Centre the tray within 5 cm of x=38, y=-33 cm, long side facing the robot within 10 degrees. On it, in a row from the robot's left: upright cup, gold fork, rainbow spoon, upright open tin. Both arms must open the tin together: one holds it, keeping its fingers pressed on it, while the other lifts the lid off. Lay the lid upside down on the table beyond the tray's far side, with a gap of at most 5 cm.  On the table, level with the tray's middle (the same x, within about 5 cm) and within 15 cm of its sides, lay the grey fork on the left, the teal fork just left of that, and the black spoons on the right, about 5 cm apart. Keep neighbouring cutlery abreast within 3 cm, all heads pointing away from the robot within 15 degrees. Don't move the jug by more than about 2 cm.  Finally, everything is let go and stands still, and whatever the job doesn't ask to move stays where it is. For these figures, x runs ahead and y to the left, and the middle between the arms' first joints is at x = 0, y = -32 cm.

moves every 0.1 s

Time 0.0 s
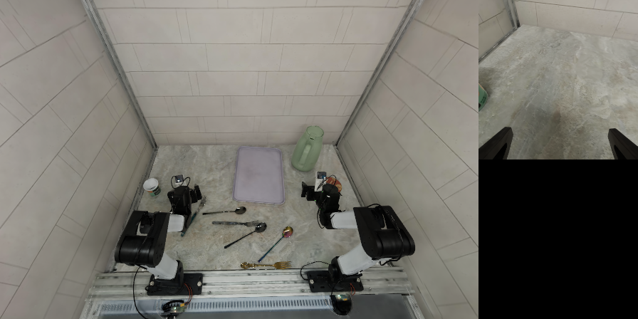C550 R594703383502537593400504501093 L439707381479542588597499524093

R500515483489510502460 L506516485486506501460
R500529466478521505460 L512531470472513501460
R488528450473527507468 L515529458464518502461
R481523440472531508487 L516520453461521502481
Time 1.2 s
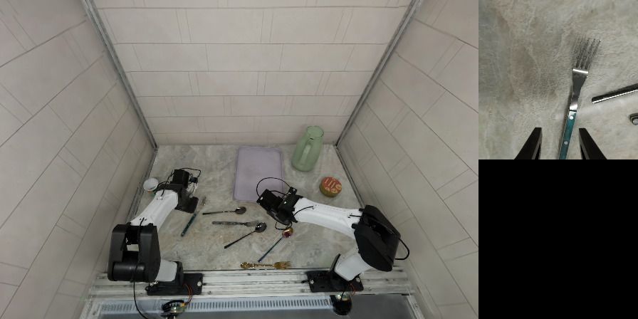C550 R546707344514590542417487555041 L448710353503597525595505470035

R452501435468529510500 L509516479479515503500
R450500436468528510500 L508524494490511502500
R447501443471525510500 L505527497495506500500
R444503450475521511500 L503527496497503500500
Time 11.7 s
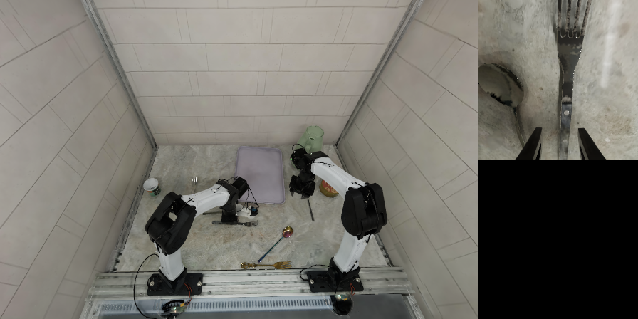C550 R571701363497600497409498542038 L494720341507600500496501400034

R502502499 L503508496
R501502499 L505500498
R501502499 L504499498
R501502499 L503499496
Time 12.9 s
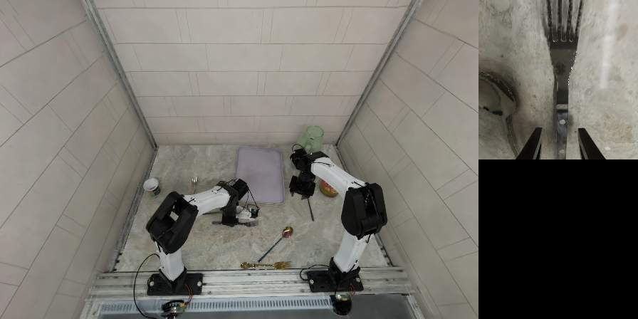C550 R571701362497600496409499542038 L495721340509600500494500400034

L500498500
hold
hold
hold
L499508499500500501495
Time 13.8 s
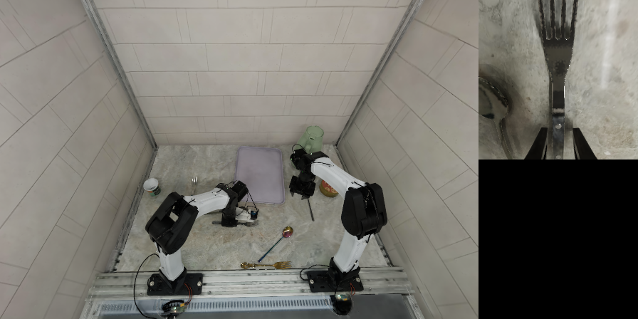C550 R571701362497600496409499542038 L494723339509600500494501400023

L501509503500499500492
L500509502499499501492
L500509501499499501492
L500508501499499501493
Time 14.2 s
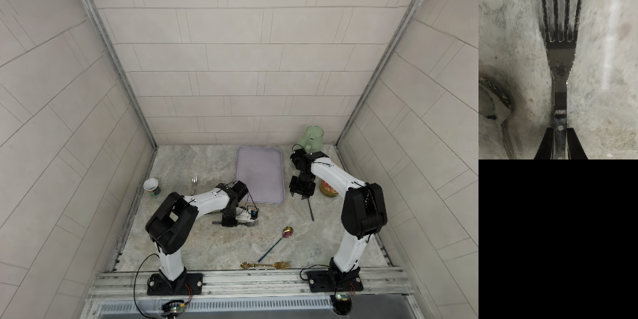C550 R571701362497600496409499542038 L495723339510600501494502400012

L500508501499500501495
L500493501499500501495
L499479501499500502495
L498464502499498501495
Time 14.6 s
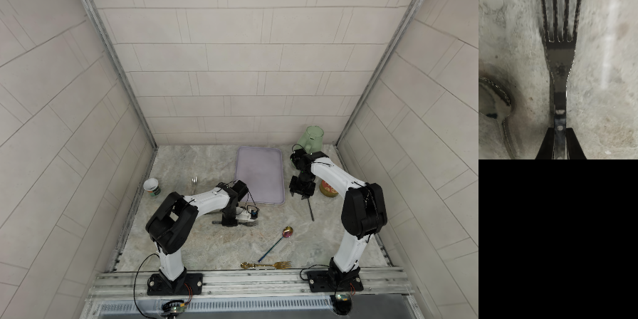C550 R571701362497600496409499542038 L495721340509600500493500400011

L498451504500497501506
L486458511500482500500
L475467516501467501500
R486501498500508501500 L463480523500456501500
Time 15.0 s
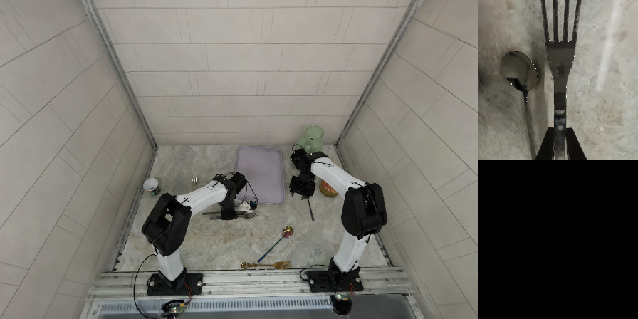C550 R571701362497600496410499543038 L492713343509600501511500401011

R471502496499516501500 L460486528501452501500
R449504492499522502500 L460486532502451501500
R434505490498526502500 L460486533503451501500
R423504490499528503500 L461487534503450501500
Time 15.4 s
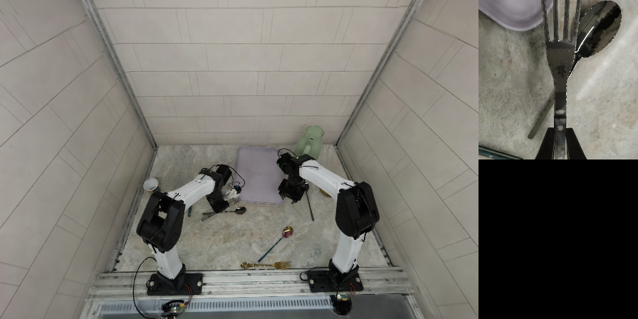C550 R556703358498600494418502557038 L480712352507600503557499418011

R419502491499530503500 L460489534503450502500
R418502489499531502500 L460492534502450502500
R419502487498531501500 L460495534502450502500
R422503484497530500500 L460498536503451502500
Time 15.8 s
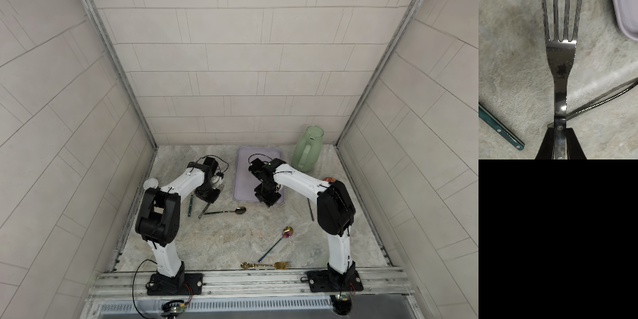C550 R529705355496600496433501574038 L469712362505600507589499454011

R425503482496529500500 L461499538504452501500
R426505484497526501500 L465504538505458501500
R427507487497523501500 L468508539506464501500
R439516496499516503500 L479515528506477501500
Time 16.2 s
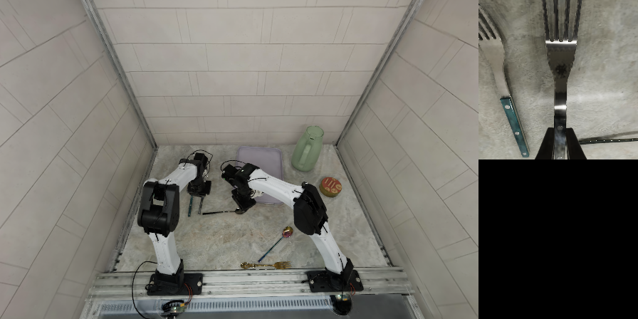C550 R503708352493600498450499586038 L459716371502600508600499493011

R452525504500509503500 L488520520505489501500
R474528506498505501500 L494516510504495502500
R481526508 L495514504502498502500
R490515505 L495512500500498503500
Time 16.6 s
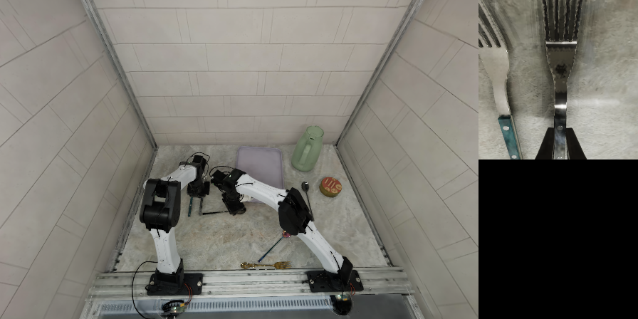C550 R495717353494600497454500589038 L458722373502600509600498499011

R494505502 L494510498499498503500
R495499501 L494507499499498503500
R495498500 L494505498499499503500
R496498499 L494505497499499503500
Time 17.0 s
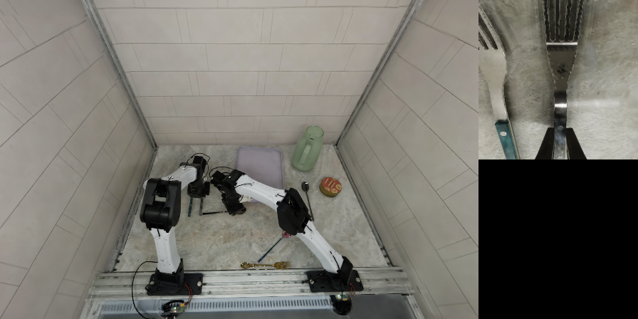C550 R494718353493600497454499589038 L458723373502600509600498499011

R497498499 L494505497499499503500
R497498499 L494505497499499503500
R497498500 L494505496498499503500
R498498499 L494505496498499503500
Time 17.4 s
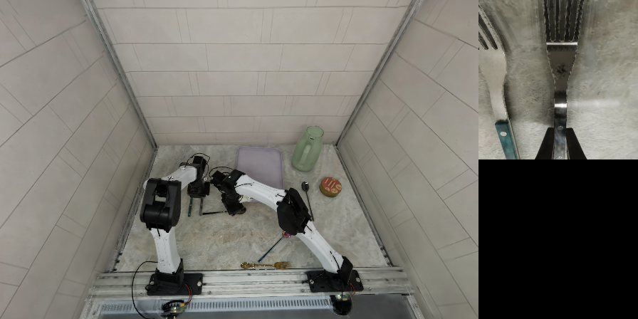C550 R493718353492600497455499589038 L458723373502600509600498499011

R499498500 L495504496498499503500
R499498500 L495504497499499503500
R499498500 L495504497499499503500
R499498500 L495504498
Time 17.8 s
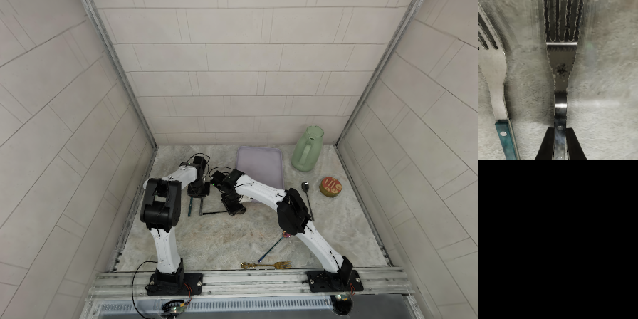C550 R493718353492600496455500589038 L458723373502600509600499499011

R500498501 L495504497
R500498501 L495504497
R500498501 L495504497
R499498501 L495504497
R499498501 L495504497
R500498501 L495504497
R500506501500499499495 L495504497499499502521
R499513501500499499495 L495504497499499502521
R499514501500499499492 L497501499499499501513
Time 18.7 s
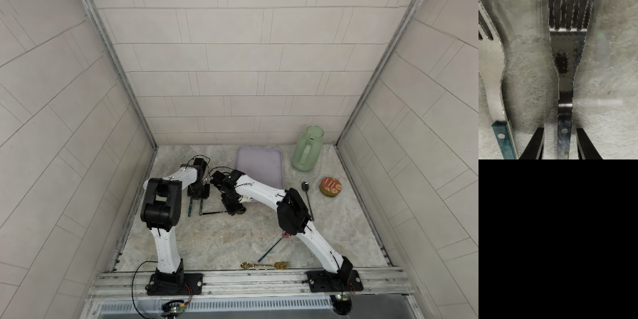C550 R493718353491600497455499589033 L457725372500600508600500499030

R500516501500500499492 L499496504
R502516500499500499492 L499496504
R503516499499500498492 L499496504
R503513498499499498492 L500496503
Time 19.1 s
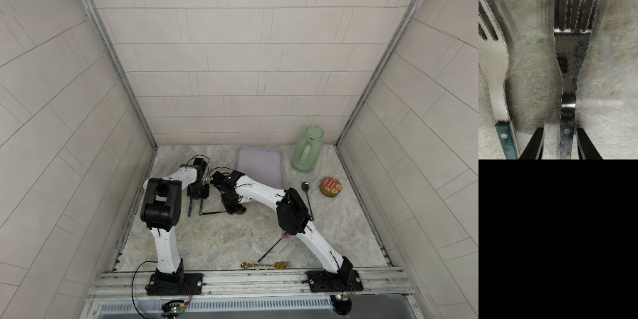C550 R492719354490600497455498589020 L456725372499600508600501500031

R502511499499499498492 L501496503
R503511498499500498492 L502496503
R503511498499500498493 L502496503
R504511498499500498494 L502497502
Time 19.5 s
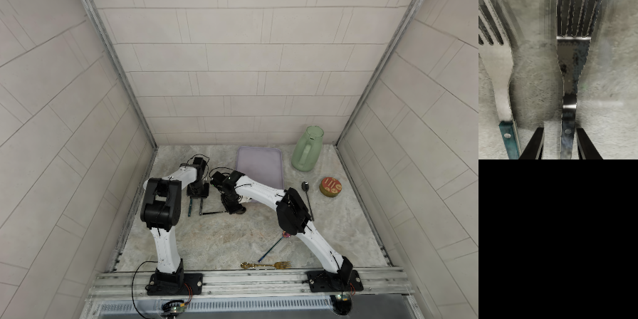C550 R492720354490599498455497589008 L456724373499600508600501500031

R504509498499500498495 L502499500
R505508497498500497495
R505508496498500497500
R509490494498500497500
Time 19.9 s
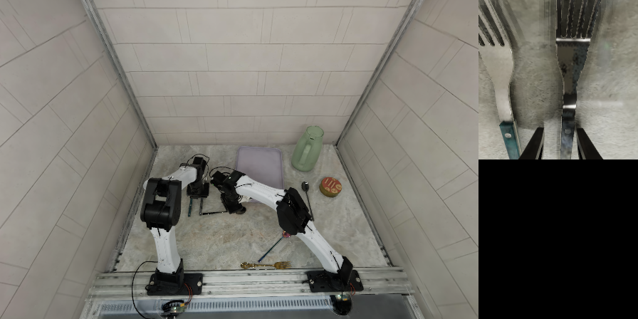C550 R492720354489599498455497589000 L456724373499600508600501500031

R513472491498500497500
R517455488498499497500
R519438487
R526435498503489504500 L501483499
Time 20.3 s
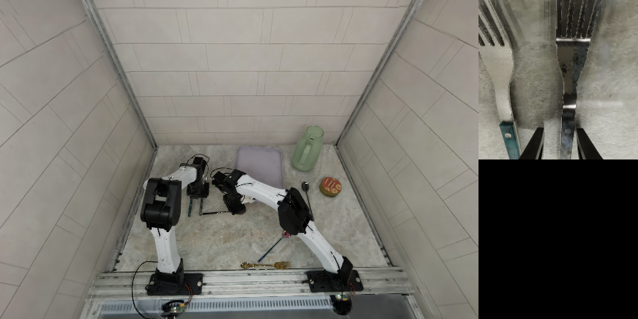C550 R497718351496600493455504589000 L456724373499600508600501500031

R534439509507479508500 L501466499
R555454514506471507500 L508453501502501500500
R565470520506468506500 L515444502505501500500
R571479519505466505500 L537455508513497500500
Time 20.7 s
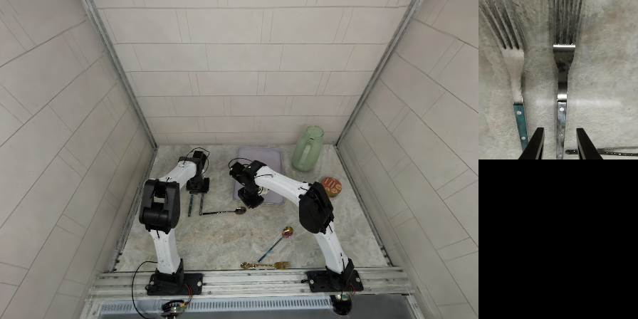C550 R514706352496600492439504579000 L457715374499600509600501500031

R571480517504465505500 L557469515519494501500
R570477517505464506500 L573483514521495500500
R570476517505464506500 L578488515523495500500
R572478516505464505500 L578490515524495499500
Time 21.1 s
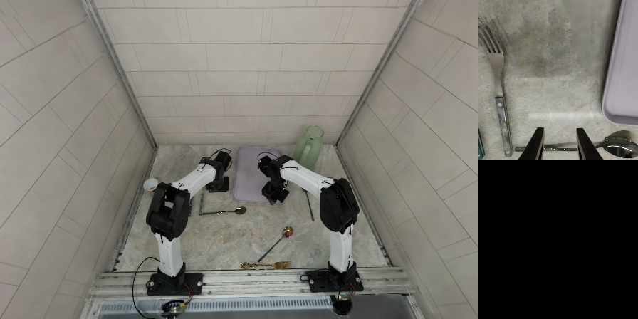C550 R545705356497599487418505557000 L484709375500597526600501498031

R573479516504463504500 L577493516524495499500
R573480517505463503500 L578499517523496499500
R574480517505463502500 L579503520523496499500
R575483518506464502500 L579505519523496499500
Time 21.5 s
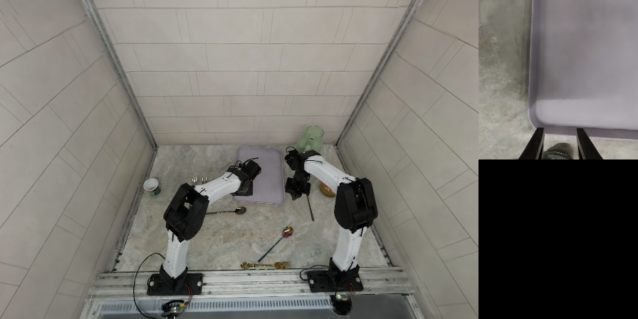C550 R570704362497599487405502532000 L510711376500591542600502495031

R575485520507464501500 L578505517523497499500
R569491518506468501500 L575502514521497501500
R562496516506471501500 L572498511520498503500
R549496513505477501500 L570495511520498502500
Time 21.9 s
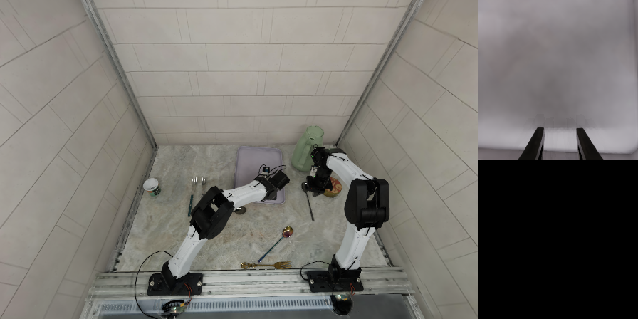C550 R594704366499599487401500510000 L538715377502582557600503492031

R540497511504482501500 L565495508518499503500
R522496510503489501500 L558496507515500500500
R509495510503495501500 L553498507512501498500
R501492511504497500500 L529498505508499499500
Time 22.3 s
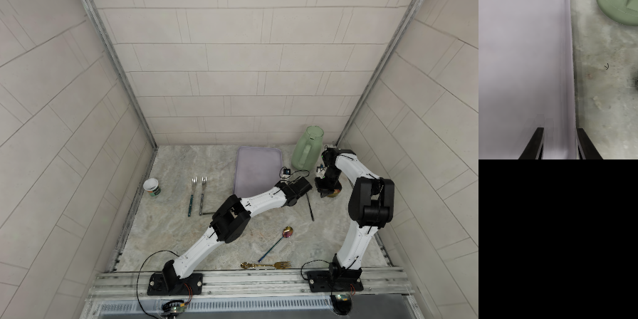C550 R602705366498599485400499502000 L560714378507574567599501489031

R499490511505498500500 L512498505506498500500
R499489511506498500500 L498499504504497502500
R499489511505498500500 L497498504504498502500
R499489511505498500500 L497498504504498501500
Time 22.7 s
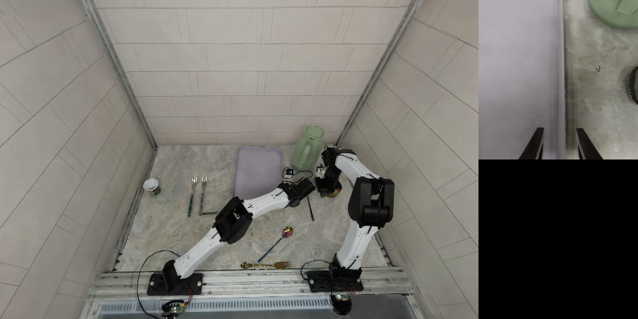C550 R602705366498599486400499501000 L561714379506573568599501489031

R499490510505498500500 L498498504503498501500
R498494505503499500500 L499499504503499501500
R498496502 L500500503
R498497502
